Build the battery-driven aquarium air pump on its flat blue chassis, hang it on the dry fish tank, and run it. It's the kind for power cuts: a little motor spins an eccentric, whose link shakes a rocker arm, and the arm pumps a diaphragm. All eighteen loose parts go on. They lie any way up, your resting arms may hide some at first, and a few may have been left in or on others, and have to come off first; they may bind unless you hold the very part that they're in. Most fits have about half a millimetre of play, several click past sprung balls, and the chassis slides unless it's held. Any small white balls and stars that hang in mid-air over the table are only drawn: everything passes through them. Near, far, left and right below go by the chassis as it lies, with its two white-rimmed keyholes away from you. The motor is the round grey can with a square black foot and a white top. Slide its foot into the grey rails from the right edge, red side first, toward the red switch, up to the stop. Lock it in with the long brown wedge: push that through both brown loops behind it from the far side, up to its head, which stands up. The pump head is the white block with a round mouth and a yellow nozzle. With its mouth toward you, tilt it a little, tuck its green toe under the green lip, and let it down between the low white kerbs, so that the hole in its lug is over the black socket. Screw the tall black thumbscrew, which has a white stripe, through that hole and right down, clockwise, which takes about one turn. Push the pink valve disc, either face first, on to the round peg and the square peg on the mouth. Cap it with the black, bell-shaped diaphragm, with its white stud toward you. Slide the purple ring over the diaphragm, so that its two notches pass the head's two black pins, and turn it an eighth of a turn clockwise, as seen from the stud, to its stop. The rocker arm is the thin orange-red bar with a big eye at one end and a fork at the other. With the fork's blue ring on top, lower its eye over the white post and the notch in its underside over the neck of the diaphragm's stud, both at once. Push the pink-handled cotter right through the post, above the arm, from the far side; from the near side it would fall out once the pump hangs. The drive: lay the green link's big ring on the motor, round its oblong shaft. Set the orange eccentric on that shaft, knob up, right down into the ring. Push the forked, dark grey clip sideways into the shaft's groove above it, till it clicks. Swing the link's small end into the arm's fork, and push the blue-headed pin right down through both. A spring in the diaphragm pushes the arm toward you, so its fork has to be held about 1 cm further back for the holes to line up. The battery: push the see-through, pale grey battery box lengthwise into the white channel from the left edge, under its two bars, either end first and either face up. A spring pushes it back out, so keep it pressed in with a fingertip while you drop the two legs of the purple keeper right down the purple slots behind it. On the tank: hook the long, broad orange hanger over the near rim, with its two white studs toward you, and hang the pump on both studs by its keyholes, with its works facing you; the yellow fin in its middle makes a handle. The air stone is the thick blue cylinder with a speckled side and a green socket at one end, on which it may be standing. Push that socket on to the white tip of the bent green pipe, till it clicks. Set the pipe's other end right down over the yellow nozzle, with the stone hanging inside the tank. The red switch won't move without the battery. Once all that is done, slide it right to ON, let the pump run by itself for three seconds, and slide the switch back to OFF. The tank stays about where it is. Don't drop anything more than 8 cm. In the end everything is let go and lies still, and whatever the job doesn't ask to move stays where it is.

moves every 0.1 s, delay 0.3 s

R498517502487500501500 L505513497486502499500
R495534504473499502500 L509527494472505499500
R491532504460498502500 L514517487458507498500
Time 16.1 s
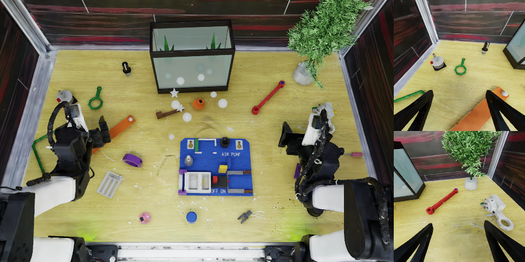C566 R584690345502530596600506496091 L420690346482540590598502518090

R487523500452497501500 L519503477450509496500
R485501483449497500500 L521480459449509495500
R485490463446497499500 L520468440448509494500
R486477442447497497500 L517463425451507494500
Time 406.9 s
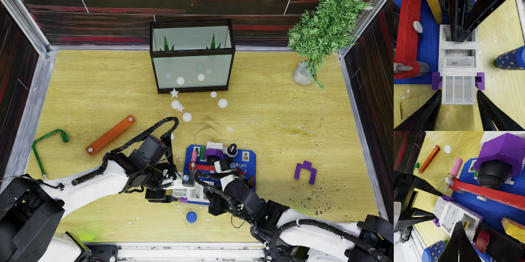C566 R511702296436563544577555532000 L490707297553585494490499400059

R514519490494500492500 L485483500498495494500
R509512494496500495500 L494486495495493492490
R505506496498500497500 L498492492491490492490
R503505497498500498500 L499497491487487492486
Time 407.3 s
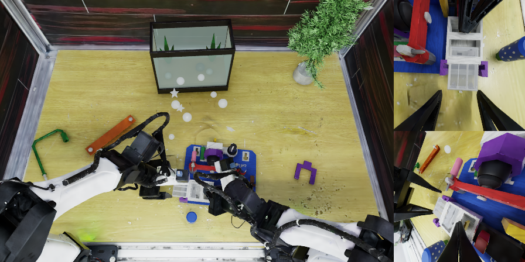C566 R511702296436563544577555532000 L486705300553585497494500400059

R502502499499500499500 L500497493486485491491
R504495497498500497500 L501496495485483490488
R506488496497500496500 L503494497484482489492
R505475501500501499500 L504494497483480488487
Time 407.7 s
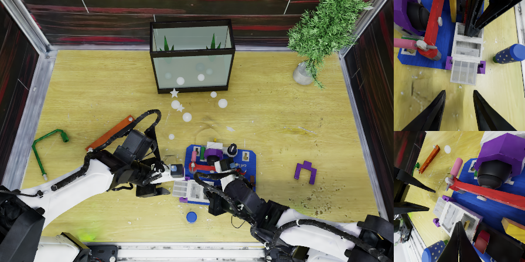C566 R511702296436563544577555532000 L484703299557582497504494400044

R500461510504503505500 L504495497481479488491
R501453526507507508514 L503495497479478487486
R505449538508511509509 L503495498478477487490
R513449551508515507512 L503495499476477487487
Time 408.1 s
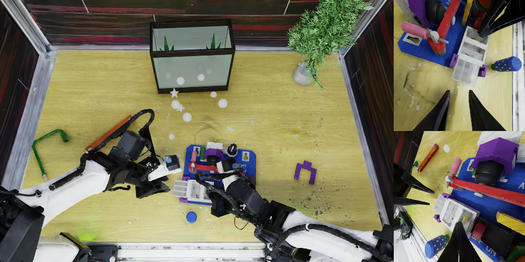C566 R512699295437565543578554532000 L483703299562578497522478405029

R517450555508516505505 L503496498474477487492
R525457557507516501511 L502498498472477486487
R531463556505516498507 L501501496469477487491
R539474554501516493511 L500503495468477487500
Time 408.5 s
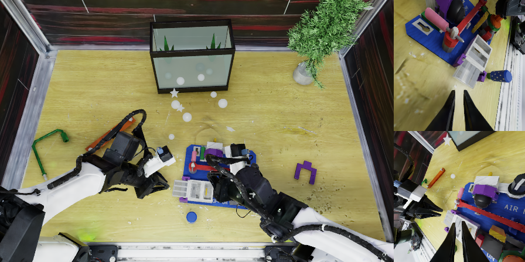C566 R515686306439557555577558527013 L483702300569572497541457419011

R544483550497515489508 L500502495468478488500
R550492544493514486510 L500502496471481489500
R555498539490513485506 L500503496473484490500
R560506530485512483510 L500504496476486491500
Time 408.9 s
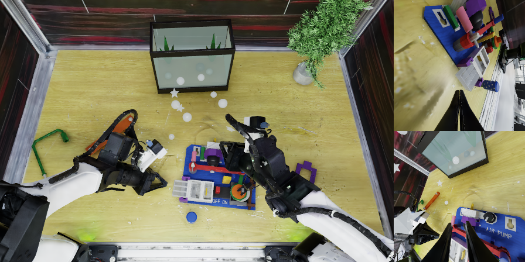C566 R526676325452555569583555514027 L482703300576564496553434447000

R563512523482510482507 L499504495477488492500
R564517511477508483508 L499506495480489493500
R566521502474507483505 L500508496481491494500
R565524490469505486500 L508506493487495495500
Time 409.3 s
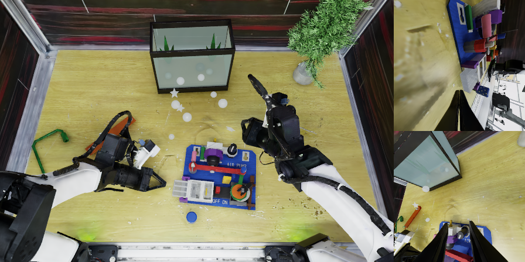C566 R544676339474567569591542494039 L481705300581559495556421476000

R563526481466503487500 L516503491493499496500
R560527469462501491500 L515499492497501496500
R556526460459499494500 L510499493499501496500
R551524452457498499500 L503501496499500497500
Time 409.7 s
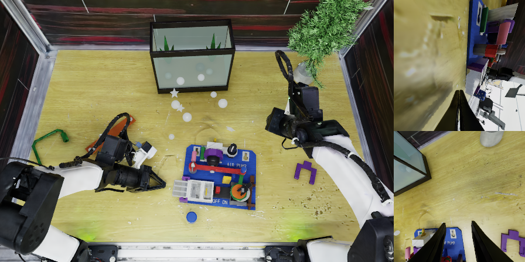C566 R566682342493585552594522476045 L481708300583556494556417494000

R546522448455498503500 L501502495
R535520452460499506500 L500502494
R525518459464499509500 L500502494
R514515468472499508500 L500501495
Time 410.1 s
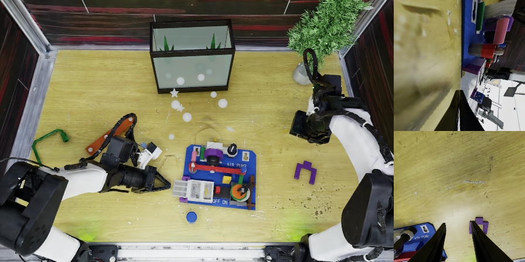C566 R583690336501598521595506468045 L485707300583555493554416494000

R508513478479500507500 L501500497
R502506484486500505500 L501499498
R500499488491501504500
R499494491494501503500
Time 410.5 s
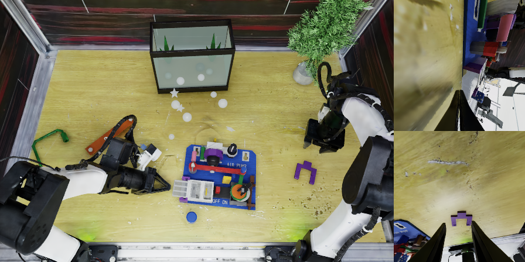C566 R595699327496599485594499467045 L484708298584554492554416495000

R500493493495502503500
R500494493496502503500
R500495493496502503500
R499497493496502502500
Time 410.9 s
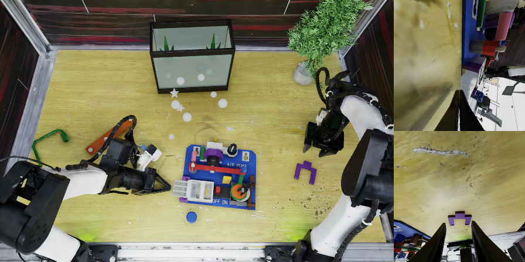C566 R595701325495598479595498468045 L485707298584553492553415494000

R498498494496501502500
R498499497
R498500498
hold
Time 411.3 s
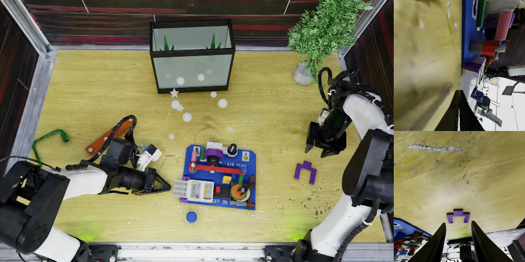C566 R596700324494597476594498467045 L485707298585553492553415494000

hold
hold
hold
R499509497
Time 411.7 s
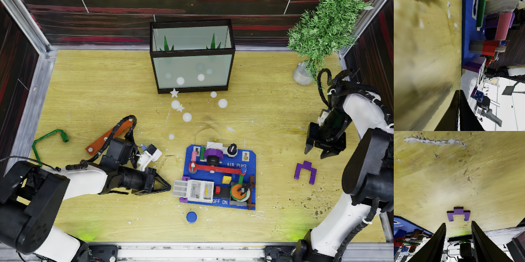C566 R595700323492596474594499467045 L485707298585553492553415494000

R499516495501501501500
R499519494
R499519495
R500517498
R500515498
R500514499
R500513499
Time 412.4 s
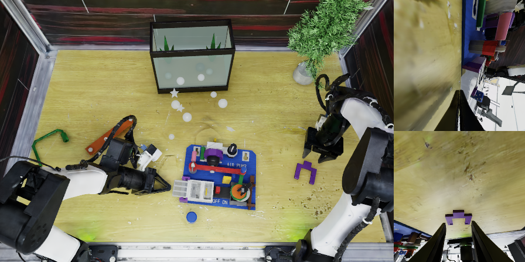C566 R595704321491596474594500466045 L485707298585553492553415494000

R500512499
R499512498
R499513498
R498513498
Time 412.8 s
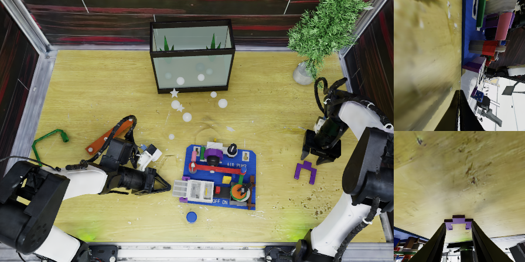C566 R594707321491596475594500466045 L485707298585553492553415494000

R498510498
R499508498
R499506498
R499505498
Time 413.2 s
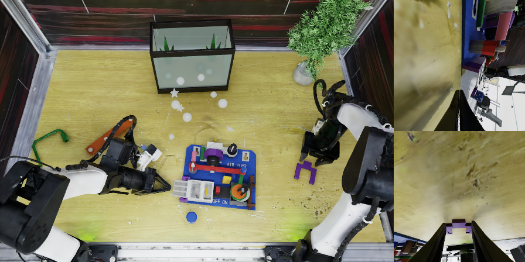C566 R594709320491596475594500466045 L485707298585553492553415494000

R499505498
R499505498
R499504498
R499503499
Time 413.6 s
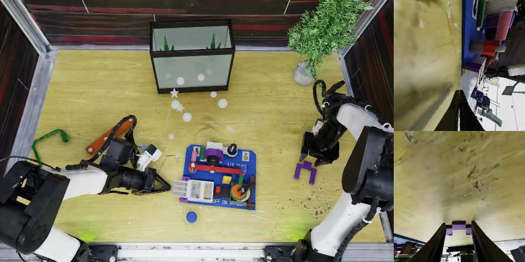C566 R594710320491597475594500466045 L485707298584553492553415495000

hold
hold
hold
R500501500500500500467 L504499501500499500500
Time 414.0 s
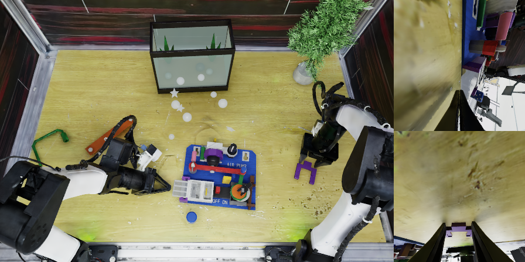C566 R594711320491596475594500466045 L485708298584553492553415495000

R500501500500500500467 L508499502
R501501500500500500483 L511498502
R501501500500500500490 L513498503
R500501500500500500490 L513498503
